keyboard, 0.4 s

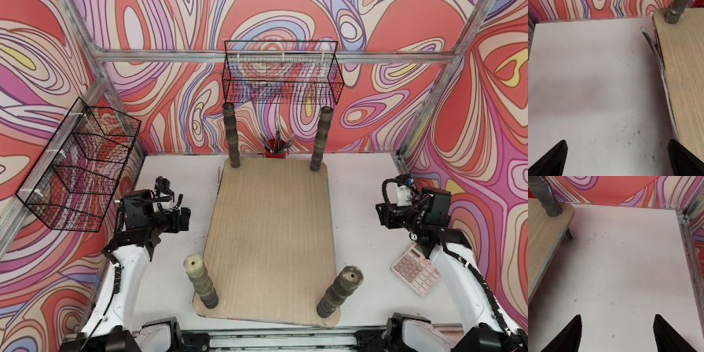R 383 701 454, -8 63 77, 99 0 11, 65. L -269 712 438, 8 67 74, 100 -3 -8, 89. Camera 894, 0 78 63, 100 -1 0

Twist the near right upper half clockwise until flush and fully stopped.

L> r1 w1
